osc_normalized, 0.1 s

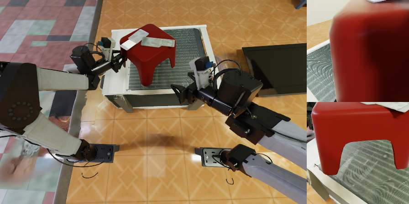R 287 -90 527, 69 62 -38, 64 -77 -9, 92. L 469 180 470, 71 -68 -16, -70 -72 -5, 32. Camera 62 9 890, 34 3 -94, 3 -100 -2

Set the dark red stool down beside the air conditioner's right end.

[0.000, -0.003, -0.001, 0.000, 0.000, 0.000, -1.00, -0.003, -0.078, -0.001, -0.005, -0.003, -0.022, 1.00]
